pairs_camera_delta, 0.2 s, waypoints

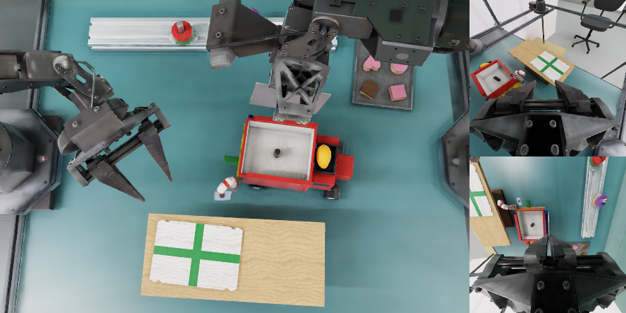R 74 -99 622, -9 23 97, 13 -96 24, 2. L -122 43 633, 54 78 31, -80 59 -10, 45. Camera 796, -4 -23 -97

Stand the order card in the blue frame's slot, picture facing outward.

R: position x=-2 y=+7 z=+3 rotation rx=+0.0 ry=-0.1 rz=-0.4 grip=-2 | L: position x=-1 y=+0 z=+0 rotation rx=-0.1 ry=+0.0 rz=+0.2 grip=+1
